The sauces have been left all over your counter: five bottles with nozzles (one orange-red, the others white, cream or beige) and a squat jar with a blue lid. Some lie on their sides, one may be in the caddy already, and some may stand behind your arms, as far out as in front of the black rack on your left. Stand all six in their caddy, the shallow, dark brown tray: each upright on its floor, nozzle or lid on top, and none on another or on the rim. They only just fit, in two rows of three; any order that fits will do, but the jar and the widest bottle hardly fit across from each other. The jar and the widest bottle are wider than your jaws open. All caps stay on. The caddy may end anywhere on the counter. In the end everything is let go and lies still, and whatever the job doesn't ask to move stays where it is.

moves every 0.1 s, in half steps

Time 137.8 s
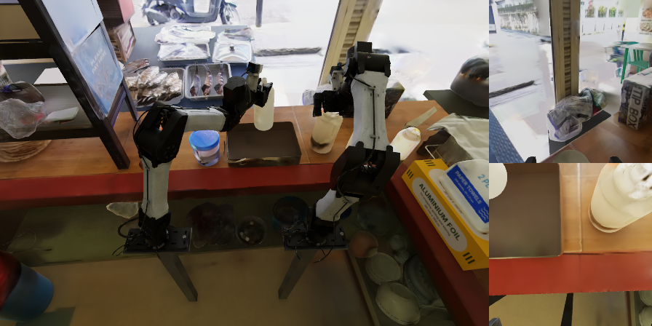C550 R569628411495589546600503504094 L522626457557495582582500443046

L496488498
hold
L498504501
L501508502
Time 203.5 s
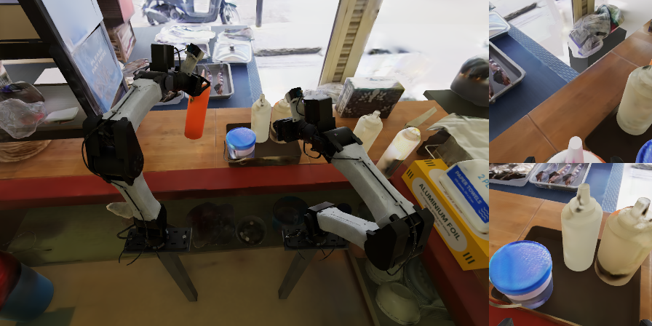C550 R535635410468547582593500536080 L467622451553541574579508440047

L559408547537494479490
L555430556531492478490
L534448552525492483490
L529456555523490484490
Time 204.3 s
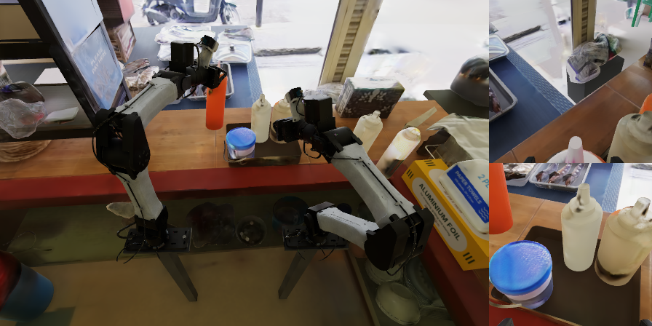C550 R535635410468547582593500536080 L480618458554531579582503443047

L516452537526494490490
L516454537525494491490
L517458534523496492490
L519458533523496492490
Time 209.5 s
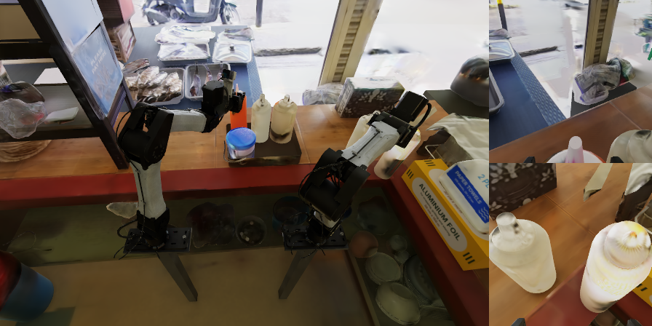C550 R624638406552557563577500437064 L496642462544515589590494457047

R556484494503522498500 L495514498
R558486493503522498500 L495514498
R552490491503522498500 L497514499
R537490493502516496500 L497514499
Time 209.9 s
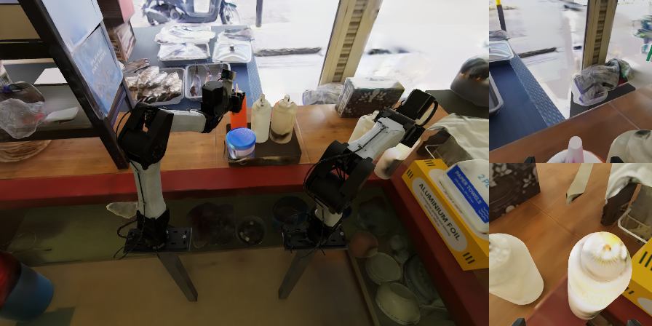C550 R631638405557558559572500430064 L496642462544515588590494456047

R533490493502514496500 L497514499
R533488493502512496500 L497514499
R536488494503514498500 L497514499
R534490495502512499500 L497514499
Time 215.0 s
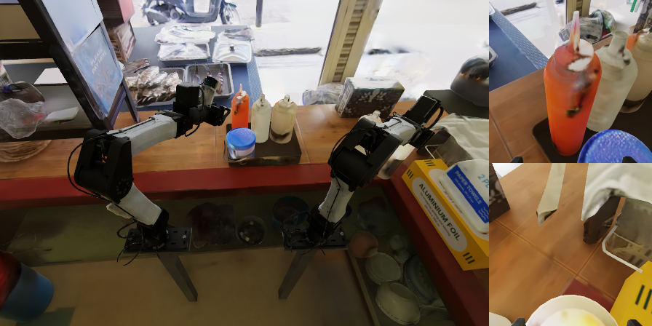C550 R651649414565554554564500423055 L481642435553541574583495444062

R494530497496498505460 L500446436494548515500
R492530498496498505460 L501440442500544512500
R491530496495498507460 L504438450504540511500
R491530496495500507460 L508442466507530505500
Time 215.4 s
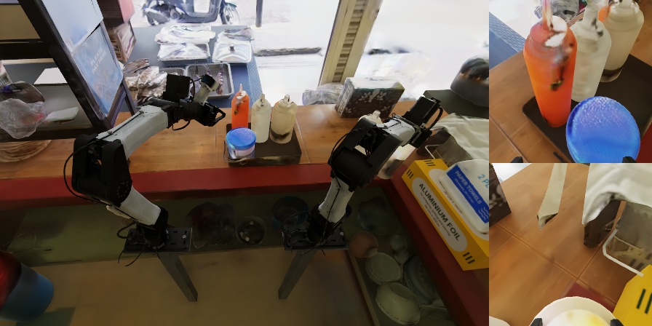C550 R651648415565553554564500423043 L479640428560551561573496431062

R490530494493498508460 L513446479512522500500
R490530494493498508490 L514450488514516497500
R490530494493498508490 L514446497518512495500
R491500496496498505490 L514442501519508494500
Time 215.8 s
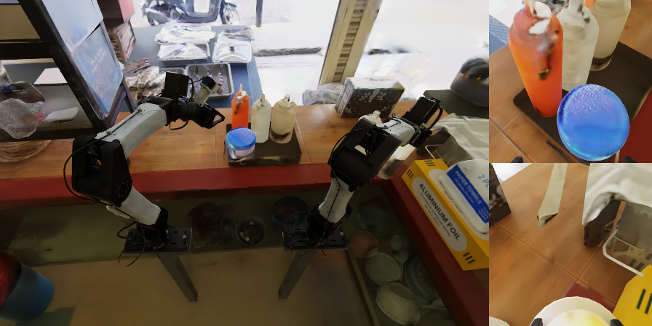C550 R651648415565553554564500423043 L479641426562554556569495428062

R492470498498498501490 L514438504521508493500
R495452498500498500490 L512444505519506494500
R497424502506498494490 L509454504518504495500
R501394506513498486490 L507472505511502496500
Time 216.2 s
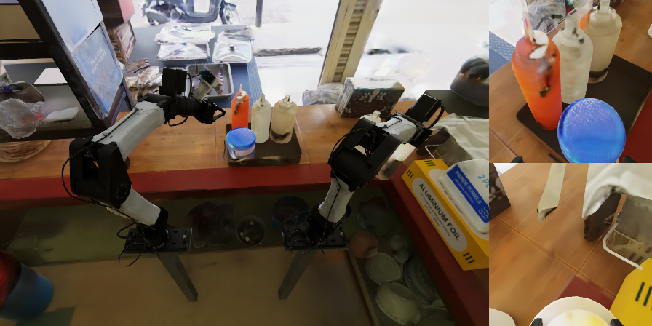C550 R650648414563557553564500423043 L480634426565549558567499426062

R504388511516498479490 L505488504506500499500
R501384513519496478490 L502498503
R497378515522496474490
R481374515522492474490 L499502503
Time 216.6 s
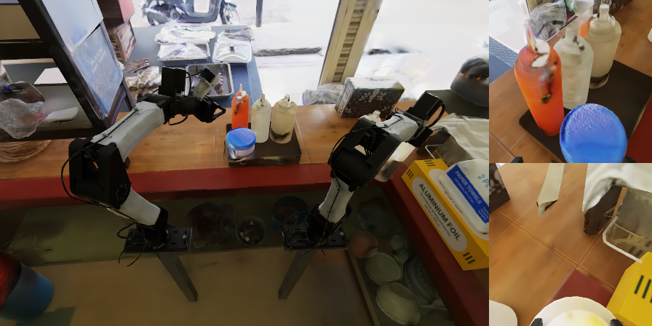C550 R649648413562560552564500423043 L480633426566547559567500426062

R465372515522488474490 L499504503
R443366516522484474490 L498504501
R431364516524480473490 L498504501
R420370518523478476490 L498504501
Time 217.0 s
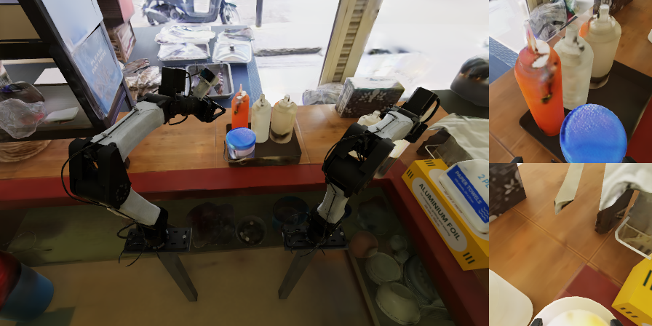C550 R640643414559559555569500427043 L480633426566547559567500426062

R416382518522476478490 L498504501
R412394520520472479490 L498504501
R409398522521470481490 L498504501
R408398524521470481490
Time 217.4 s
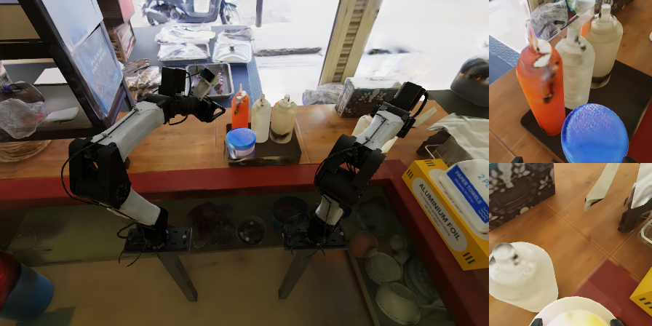C550 R627638415552558562577500436043 L480633427565547560568500426062

R409396526523468480490
R410396528524468482490
R410398528527468483490
R408400529525468483490
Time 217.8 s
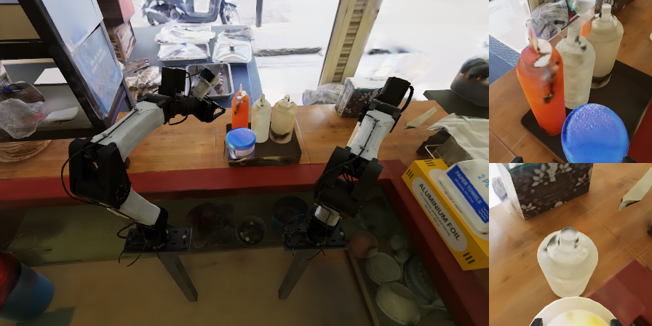C550 R612635419542558569585500448043 L480633427565547560568500426062

R408398529528466484490
R408398529528466484490
R411394530531468485490
R409392531531468485490
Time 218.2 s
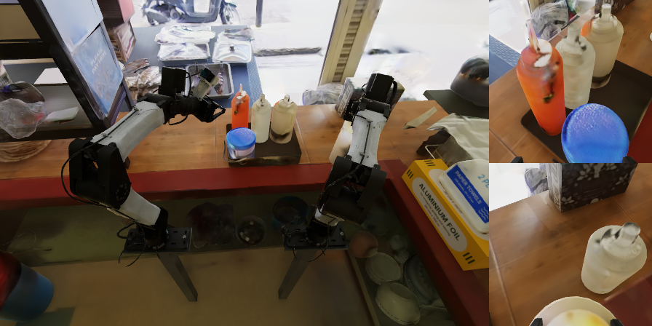C550 R598634422530560574593500463043 L480633427565547560568500426062

R411388530533468486490
R412384527536470487490
R414376526537470488490
R414372526540470489490
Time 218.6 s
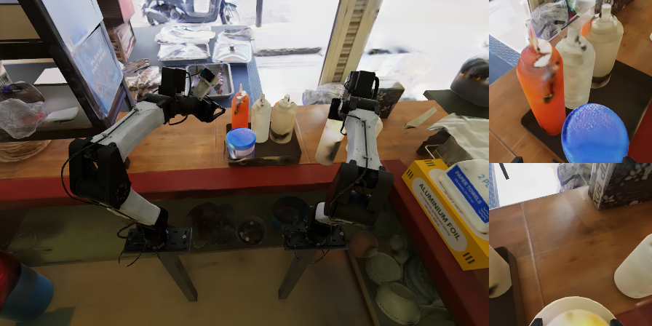C550 R585635426518561577597500477043 L480633427565547560568500426062

R414372526542472492490
R414376526540472493490
R412380527539472496490
R414380526540474498490
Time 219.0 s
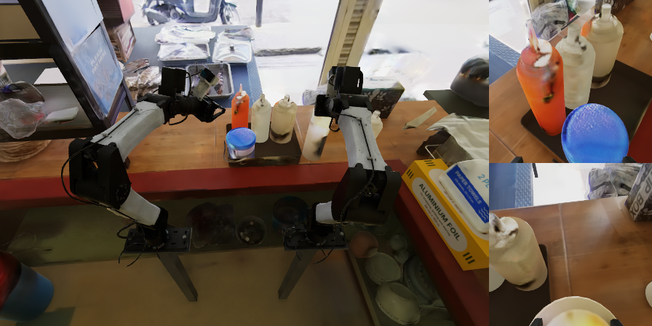C550 R568631428504559581600500496043 L480633427565547560568500426062

R415384528540474498490
R414390530537474500490
R415390532538474502490
R413394533534474504490
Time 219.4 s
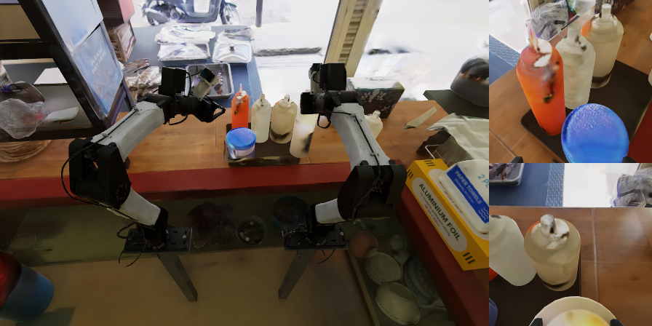C550 R556630430493559580600499509043 L480633427565547560568500426062

R413400529531474506490
R410404528529474507490
R413410524526474506490
R436410520527480508490
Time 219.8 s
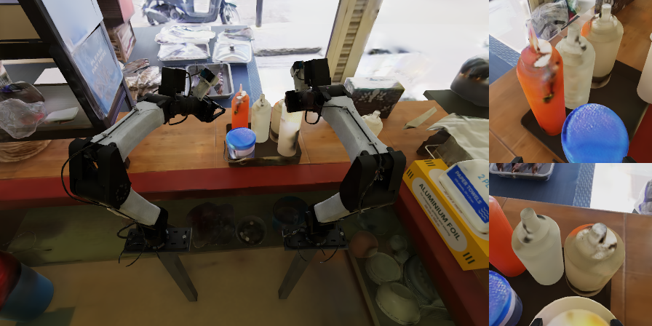C550 R541631433481561577597500525043 L480633427565547560568500426062

R444412518527482508490
R448412518527484508490
R444412518527482508490
R448412518528482509490
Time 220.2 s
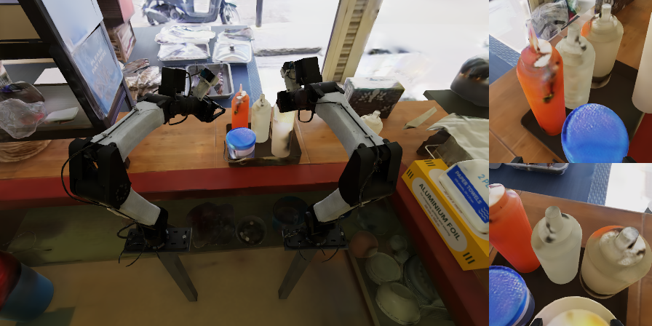C550 R534633434476564573595500531043 L480633427565547560568500426062

R457414517528486509490
R463412516528486509490
R463410516528486509490
R463410516528488509490
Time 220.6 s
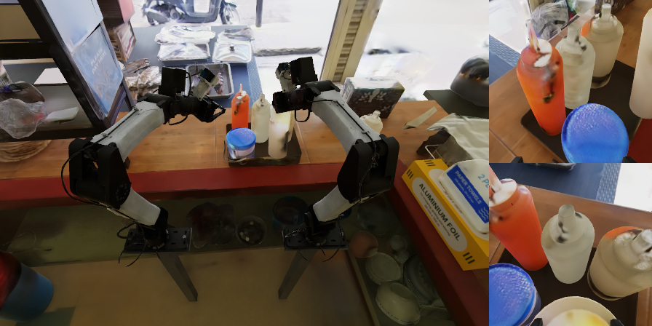C550 R531634435474565571594500535043 L480633427565547560568500426062

R465410515528488509490
R464414513528488509490
R469412515528488509490
R474410515529490511490
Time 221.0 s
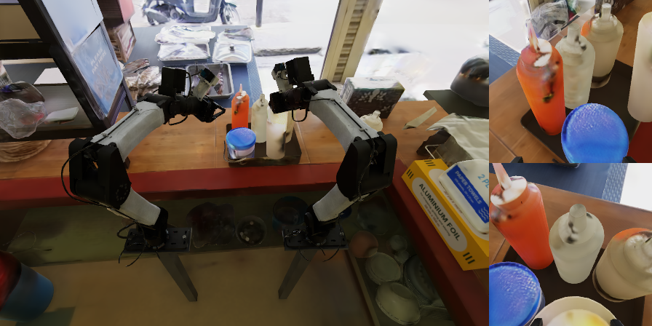C550 R529635435472566569593500537043 L480633427565547560568500426062

R478408515529492511490
R480406514529492511490
R480406514529492511490
R480406514529492511490
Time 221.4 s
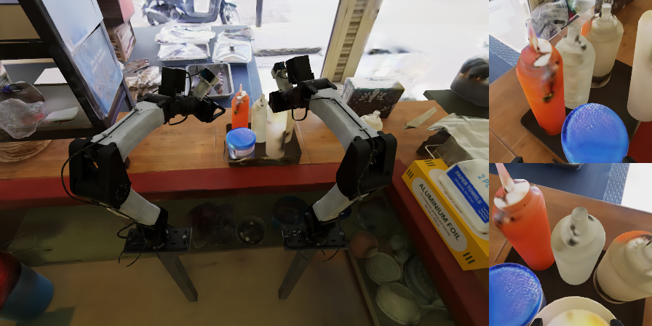C550 R528633435471565570592500538043 L480633427565547560568500426062

R482414513529494511490
R485436511524496510490
R491456505517498506490
R498468501512498505490
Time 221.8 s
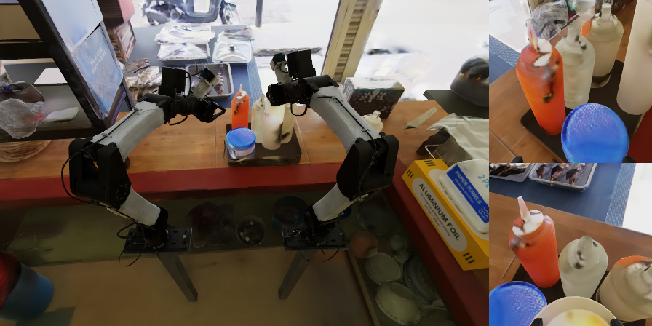C550 R526626437467558574591500541043 L480633427565547560568500426062

R502476499508500502490
R503484501
R504492502
R504498502
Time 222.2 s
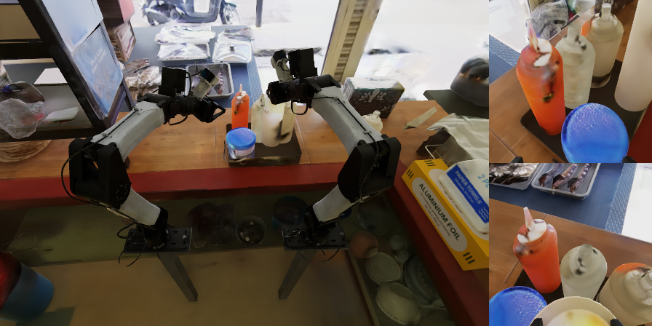C550 R525624436466556576591500541043 L480633427565547560568500426062

hold
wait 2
R501500511510502501490
R497500520523502503490
R499528519523502503490
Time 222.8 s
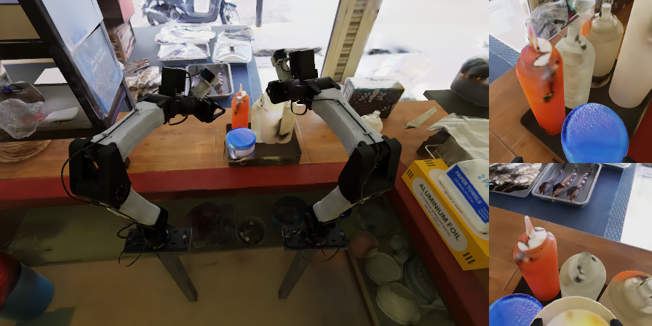C550 R525623438465550579591499541043 L480633427565547560568500426062

R502558515517504502490
R502580508506504499490
R502586503
R494574490501504497490
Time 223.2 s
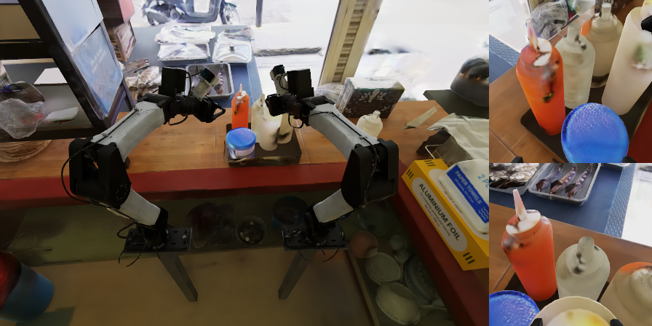C550 R525636438466549580591498541043 L480633427565547560568500426062

R487560477
R486534480
R489530481
R492532486502504503490
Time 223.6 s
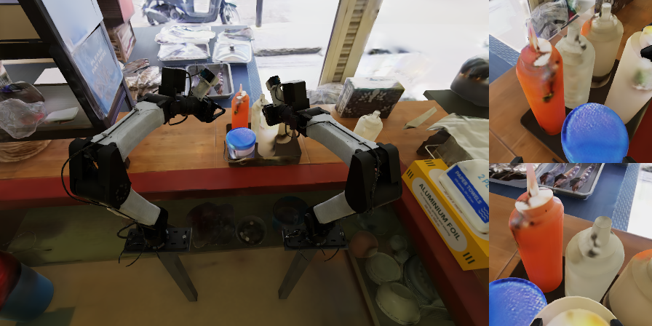C550 R523641434465548580591496542043 L480633427565547560568500426062

R493540483
R494540485
R497538490497506502490
R502534495498506501490
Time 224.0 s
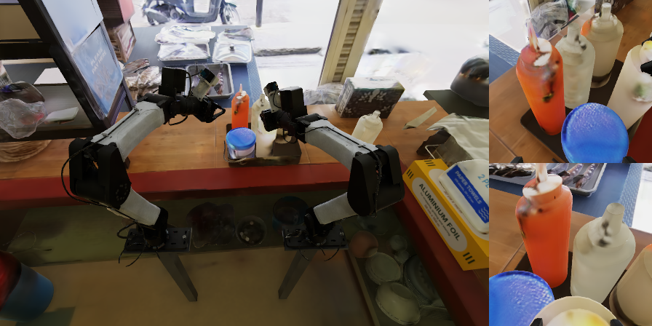C550 R521645432464548580590497543043 L480633427565547560568500426062

R502534496
R504534495
R502536496496504500490
R502534495
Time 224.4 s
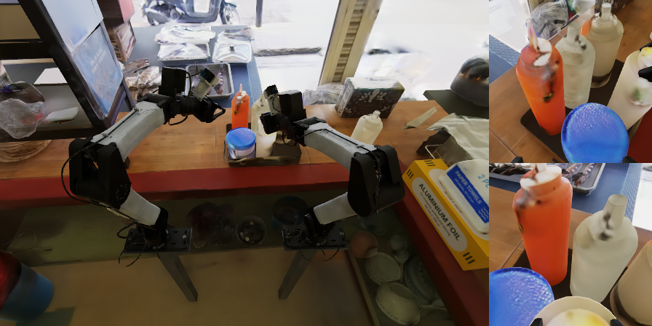C550 R521647432465548580591496542043 L480633427565547560568500426062

R502530495
R502528496
R503530494496504500490
R503530494495504498490
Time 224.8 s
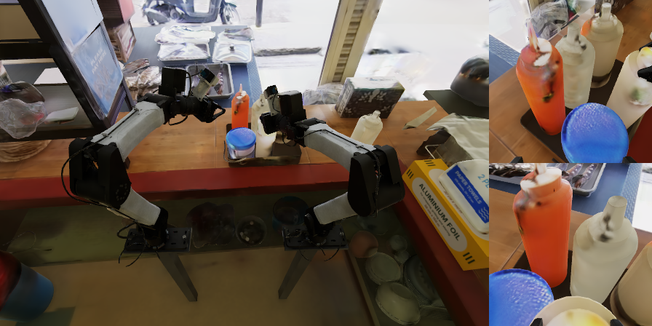C550 R521647432464547581591496542043 L480633427565547560568500426062

R503530494493504499490
R503530494493504499490
R503530494493502499490
R503530494492502498490
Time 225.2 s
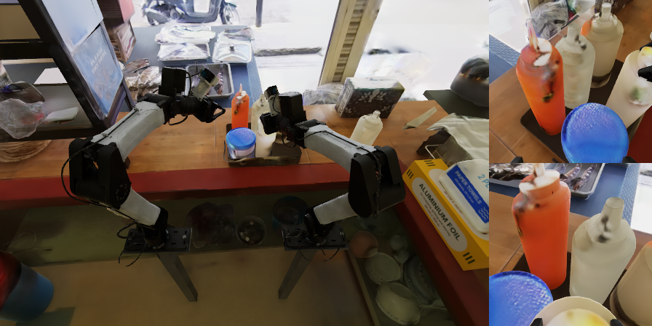C550 R521647432465546582591497541043 L480633427565547560568500426062

R502530495492500498490
R502530495491500496490
R502528495491500496490
R502528495489500497490
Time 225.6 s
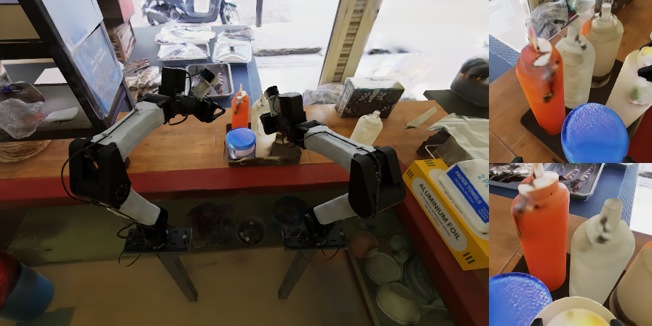C550 R521647432465545582591497540043 L480633427565547560568500426062

R502528495489500497490
R502526495489500497490
R501526493491500496490
R502526495491500496490
R502526495491498496490
R502526495491498496490
R502524495491500496518
R503524494491500496518
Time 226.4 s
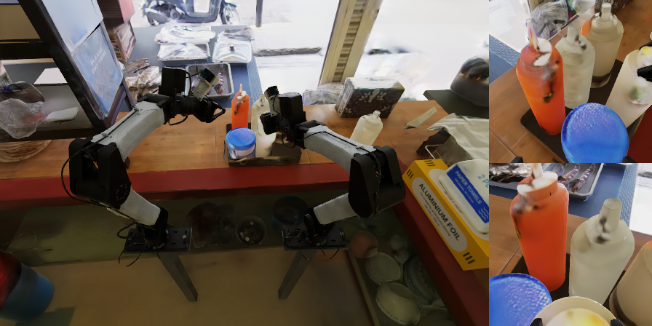C550 R521647432465545582592497540051 L480633427565547560568500426062

R503524494491500496516
R502518492493498495500
R502518492494498494500
R502518492494498494500
R509514479489498493500
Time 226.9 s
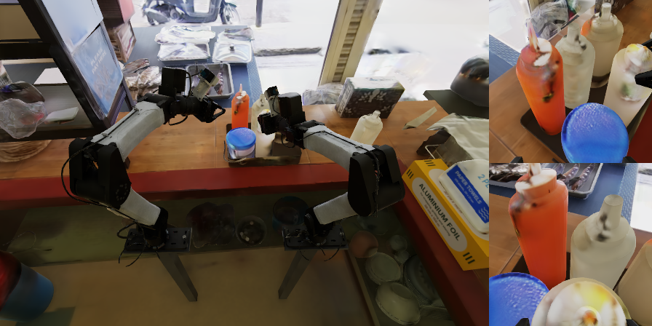C550 R521648432466546582592498540059 L480633427565547560568500426062

R515510466486498492500
R523492448486498492500
R531476437486500492500
R537462435493502495500
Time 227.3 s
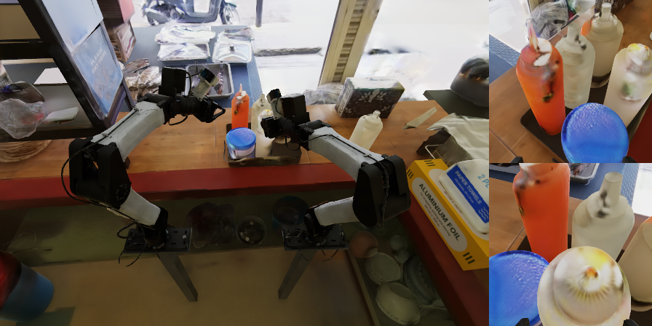C550 R524648424467553578591498541059 L480633427565547560568500426062

R539448443
R548436466508508502500
R556422489518514508500
R569420512523520508500
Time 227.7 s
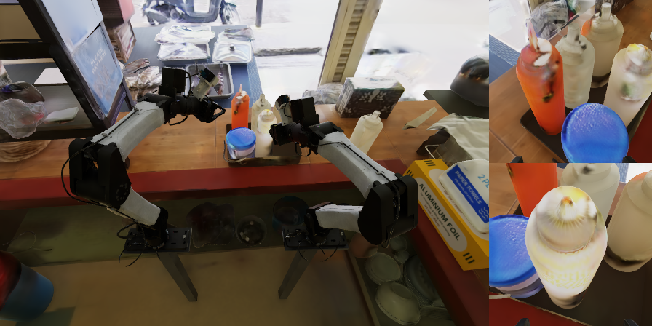C550 R533649416472561574593498536059 L480633427565547560568500426062

R576422524526524509500
R579426529526524506500
R580428533528524505500
R580428533528524505500
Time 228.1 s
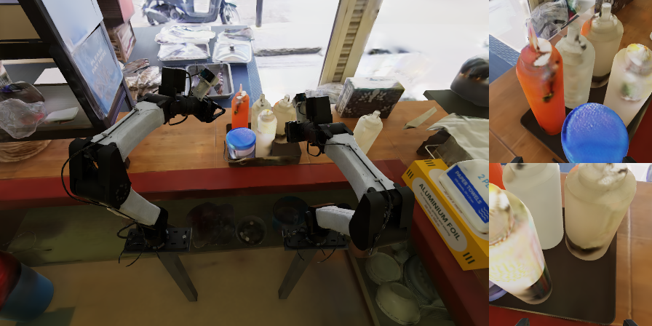C550 R545649418483561577597499523059 L480633427565547560568500426062

R583430533527524503500
R583432533526524501500
R583432533528524500500
R582432536527524499500
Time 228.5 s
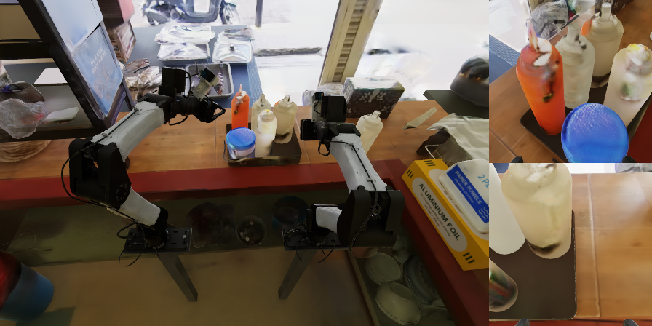C550 R561650420496562578600500505059 L480633427565547560568500426062

R586432539527524499500
R587428540528524496500
R589422544531524494500
R590416546533524493517
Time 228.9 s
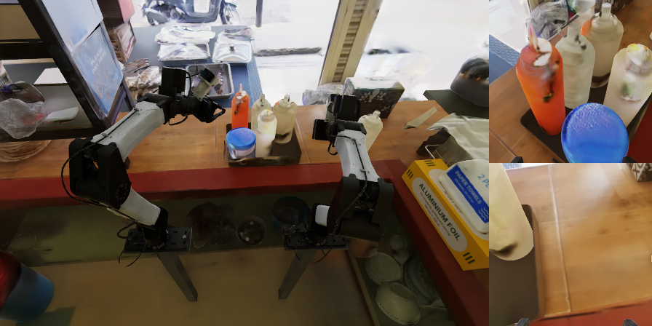C550 R575652421508565575599501489063 L480633427565547560568500426062

R594414548534526490517
R598414548534526490509
R600412547533528488500
R603412545532528487500
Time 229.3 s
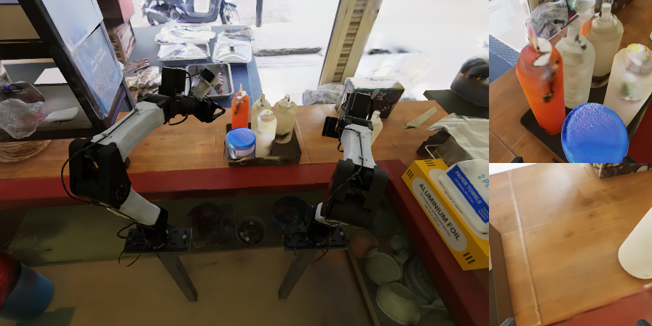C550 R588653423518566573597501475076 L480633427565547560568500426062

R604414547532528487500
R608416545531530485500
R605418544529530486500
R582414539531524485500
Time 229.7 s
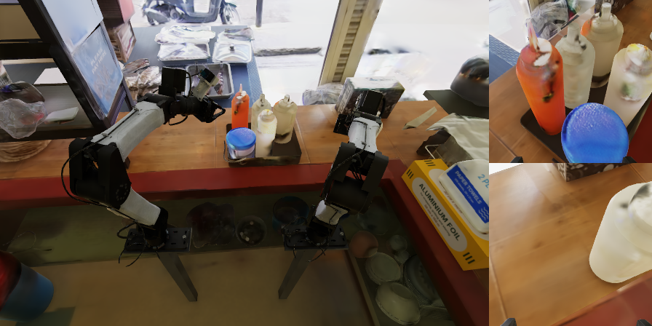C550 R601654425527567569593501463076 L480633427565547560568500426062

R576412537531522485500
R573412535530520483500
R577414535530520483500
R572416533528520484500
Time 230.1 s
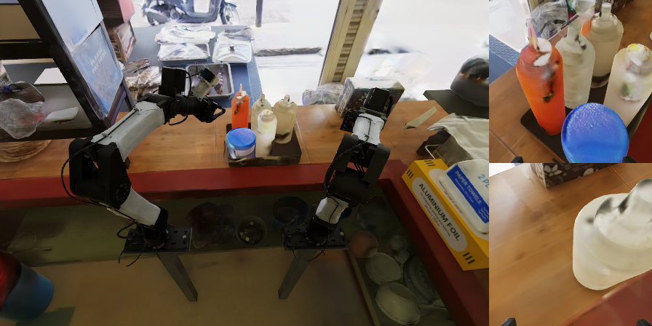C550 R608654427532567567590501456076 L480633427565547560568500426062

R556418530528516484500
R552416530530514483500
R551416529529512482500
R552418528527514483500
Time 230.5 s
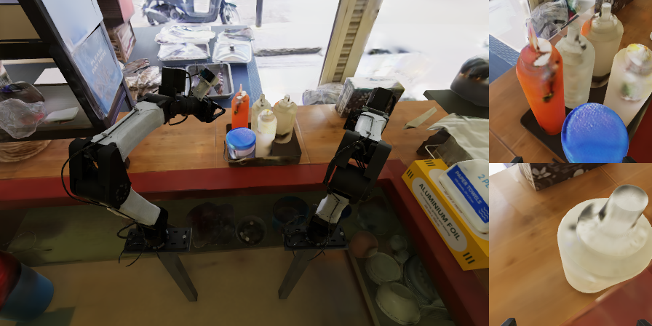C550 R611654427534568565588501453076 L480633427565547560568500426062

R553416530527514483500
R552416530527512483500
R552418528527512483500
R548418528527512483500
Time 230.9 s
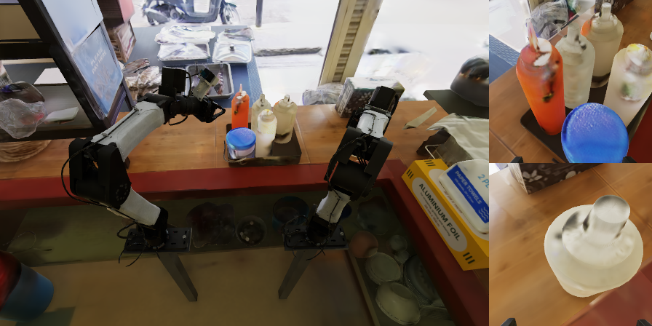C550 R614654428536568564587500451076 L480633427565547560568500426062

R543418526527510483500
R538416527529508482500
R535416526529508482500
R535418526529508482500
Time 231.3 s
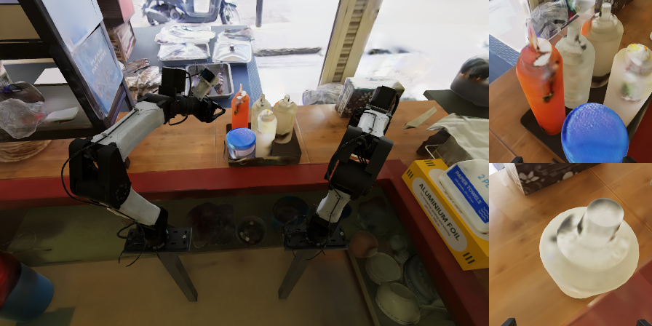C550 R615654428537567564586500449076 L480633427565547560568500426062

R534418527527508483500
R530424524525506483500
R522440519521504488500
R513464511514502492500
